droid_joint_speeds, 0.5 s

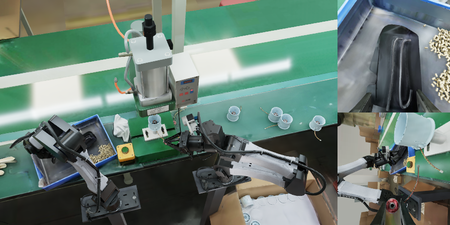R joints 54 13 15 -20 -8 76, 118 -25 193, 44 85 -29, 5 -34 -94, 18. L joints 43 109 57 -45 40 99, 279 345 23, 37 -52 -77, -81 -59 1, 54. Camera -453 118 1215, 56 -14 -82, -25 -97 0

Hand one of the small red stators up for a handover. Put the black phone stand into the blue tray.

[0.01, 0.00, 0.00, 0.01, 0.00, 0.01, 1.00, 0.00, 0.02, -0.01, 0.03, -0.01, -0.01, 0.09]
